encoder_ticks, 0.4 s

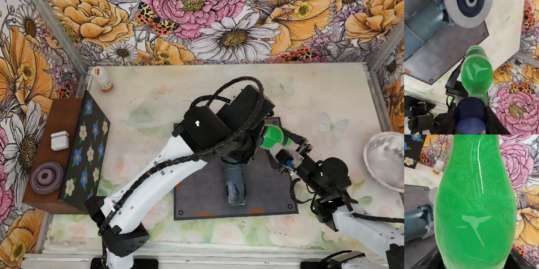R joints 19 77 21 54 -21 -37, 342 -128 192, 77 63 -4, 53 -61 59, 64. L joints -52 112 133 -76 0 -113, 289 -60 300, 34 -44 -83, 78 -36 51, 32. Camera -2 34 910, 44 5 -89, 2 -100 -5
2264,2926,2291,2658,1813,1628,64,1460,3323,3558,1179,2046,764,32

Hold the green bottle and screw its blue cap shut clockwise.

2264,2926,2291,2666,1812,1629,23,1459,3327,3513,1248,2037,762,0
